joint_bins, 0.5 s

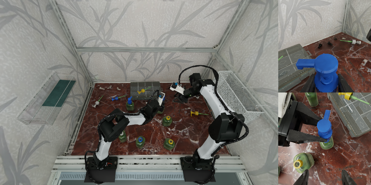R joints 3 101 96 -69 -34 -57, 372 -190 225, 21 58 -79, 91 -40 -6, 47. L joints -51 115 67 37 -15 -2, 399 -112 176, 80 -57 -19, -58 -81 0, 32. Camera -115 56 886, 64 1 -77, 1 -100 -1

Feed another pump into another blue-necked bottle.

128 128 128 128 128 128 127 128 134 125 137 128 128 0
